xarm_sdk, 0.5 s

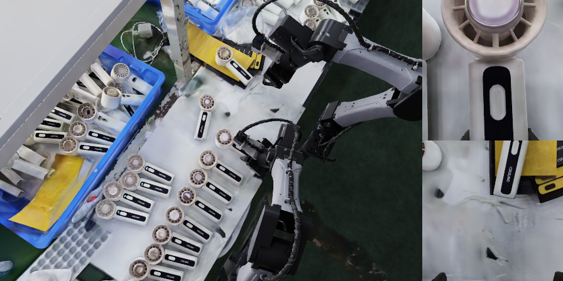R 250 -278 191, 36 0 -93, 0 -100 0, 79. L 193 -59 45, 58 -2 -82, -2 -100 1, 39. Camera 151 219 1015, 16 -25 -95, -84 -54 0
right.set_servo_cartesian([250.3, -278.3, 191.0, -179.7, -20.9, -0.3])
right.set_gripper_position(717)
left.set_servo_cartesian([192.6, -59.3, 45.1, 179.0, -35.3, -0.6])
left.set_gripper_position(352)

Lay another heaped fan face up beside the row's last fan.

right.set_servo_cartesian([249.8, -279.0, 192.0, -180.0, -20.9, -0.3])
right.set_gripper_position(716)
left.set_servo_cartesian([196.6, -54.2, 47.1, 180.8, -36.8, -1.0])
left.set_gripper_position(108)
